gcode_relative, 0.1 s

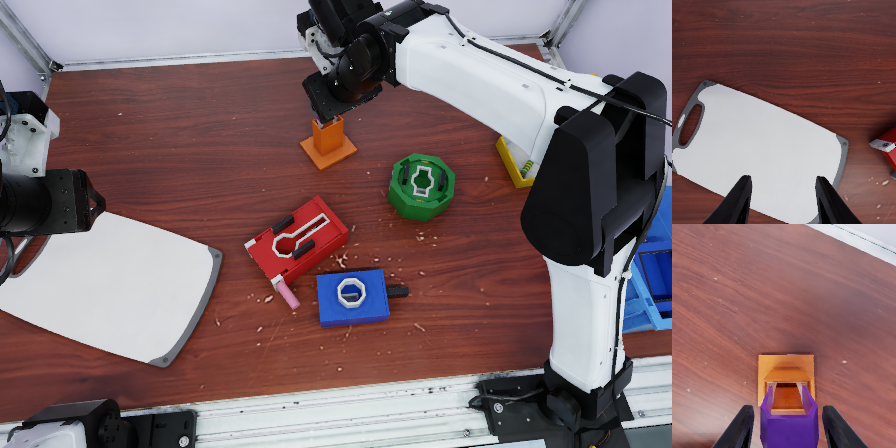R 477 -23 133, 47 25 -84, 47 -88 0, 47. L 273 307 197, 47 -1 -88, 0 -100 1, 47. Camera 10 11 617, 44 -5 -90, -9 -100 0

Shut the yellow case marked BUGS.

T1 G91 G1 X1.0 Y-3.2 Z9.0 A0.4 B-0.6 C-0.3 S47.6
T2 G91 G1 X0.0 Y0.0 Z0.0 A0.0 B0.0 C0.0 S47.5
